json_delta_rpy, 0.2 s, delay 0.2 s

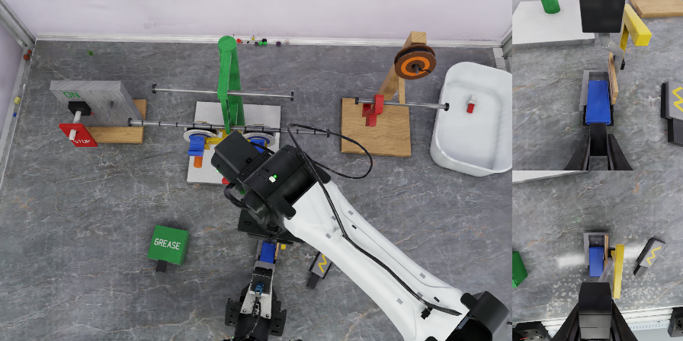R 274 -21 148, -2 0 -100, -16 -99 0, 22. L 198 -7 41, 82 -15 -55, -17 -99 2, 16. Camera 142 2 817, 33 1 -94, 3 -100 0

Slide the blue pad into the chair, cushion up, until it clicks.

{"right": {"rotation": {"roll": -0.1, "pitch": 0.0, "yaw": -0.1}, "grip": 0.12}, "left": {"position": {"x": 5.4, "y": -0.5, "z": 0.6}, "rotation": {"roll": -0.5, "pitch": -0.1, "yaw": 0.6}, "grip": 0.00}}
